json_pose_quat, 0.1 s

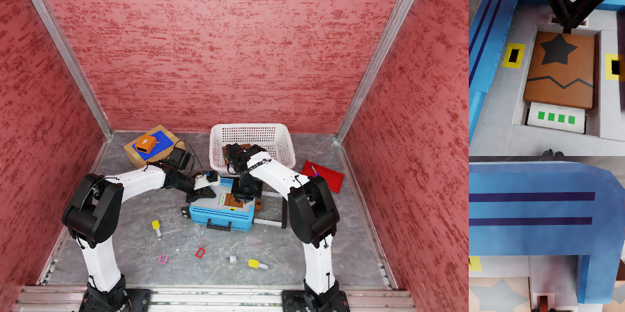R 318 -95 94, 0 0 -100, -16 -99 0, 3. L 334 29 94, 0 -76 -65, -100 1 -1, 0. Camera -135 -45 882, 64 -1 -77, 1 -100 1
{"right": {"position": [0.318, -0.095, 0.094], "rotation": [0.001, 0.997, -0.079, 0.002], "gripper": 0.003}, "left": {"position": [0.334, 0.029, 0.094], "rotation": [0.294, 0.638, -0.645, 0.300], "gripper": 0.000}}

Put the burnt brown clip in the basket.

{"right": {"position": [0.318, -0.095, 0.119], "rotation": [-0.003, 0.997, -0.078, 0.003], "gripper": 0.000}, "left": {"position": [0.326, 0.039, 0.069], "rotation": [0.293, 0.663, -0.638, 0.260]}}
